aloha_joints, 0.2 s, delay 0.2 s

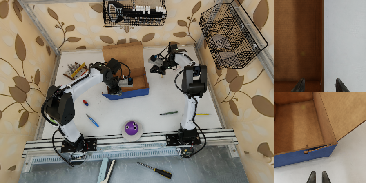R joints 2 125 98 -54 -52 -77, 442 -157 100, 7 80 -60, 99 -11 -2, 9. L joints -34 103 83 -58 13 49, 292 59 107, 3 -29 -96, -100 -9 0, 45. Camera -141 -33 889, 48 -2 -88, -6 -100 -1
[-0.598, 1.805, 1.449, -1.014, 0.227, 0.857, 0.48, 0.032, 2.174, 1.716, -0.940, -0.914, -1.340, 0.10]

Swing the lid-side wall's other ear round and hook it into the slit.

[-0.479, 1.783, 1.586, -1.127, 0.311, 0.935, 0.35, 0.160, 1.975, 1.649, -1.024, -0.712, -1.289, 0.22]
